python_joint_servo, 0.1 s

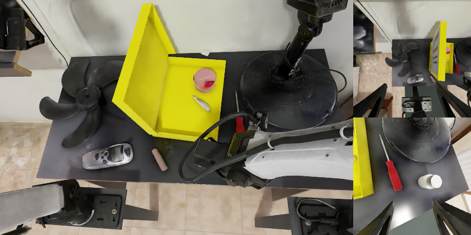R joints 69 103 45 -41 34 86, 169 -129 94, 47 -32 -83, -29 -94 20, 72. L joints 12 76 100 -84 7 11, 273 346 423, 50 -2 -86, -2 -100 1, 92. Camera -13 -2 715, 40 13 -91, 6 -99 -12
right.servo_j([1.204, 1.800, 0.790, -0.723, 0.595, 1.495])
right.gripper.move(0.072)
left.servo_j([0.212, 1.327, 1.738, -1.474, 0.131, 0.197])
left.gripper.move(0.092)

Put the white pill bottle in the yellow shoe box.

right.servo_j([1.268, 1.754, 0.685, -0.711, 0.687, 1.764])
